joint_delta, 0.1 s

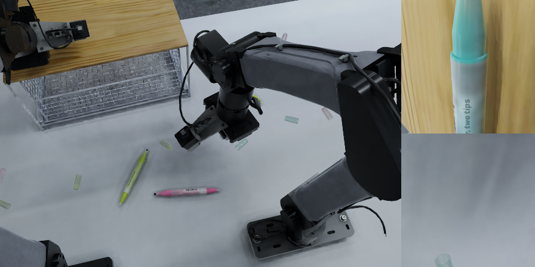R joints 22 81 49 -53 1 -86, 219 -140 68, 6 2 -100, 95 31 7, 14. L joints -6 89 69 -22 -5 85, 445 201 200, 74 2 -68, -68 -1 -74, 12. Camera -124 -4 703, 48 -11 -87, -23 -97 0

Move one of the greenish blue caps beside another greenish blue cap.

R486427412468497596486 L500503499484502498488
